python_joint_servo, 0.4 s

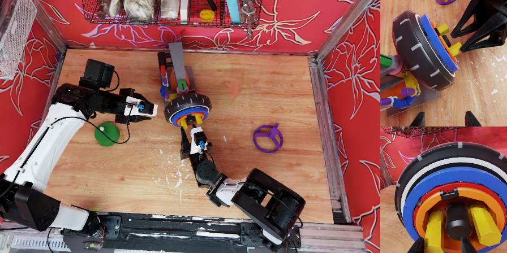R joints 55 107 30 77 33 8, 321 -13 136, 94 35 -1, 35 -93 -13, 37. L joints -14 94 87 -57 38 81, 342 112 221, 19 -68 -71, -93 11 -35, 37. Camera 24 -38 890, 38 2 -93, 5 -100 -1
right.servo_j([0.965, 1.872, 0.517, 1.351, 0.579, 0.137])
right.gripper.move(0.037)
left.servo_j([-0.244, 1.642, 1.512, -0.990, 0.663, 1.422])
left.gripper.move(0.037)

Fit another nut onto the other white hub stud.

right.servo_j([0.980, 1.859, 0.520, 1.375, 0.606, -0.987])
right.gripper.move(0.036)
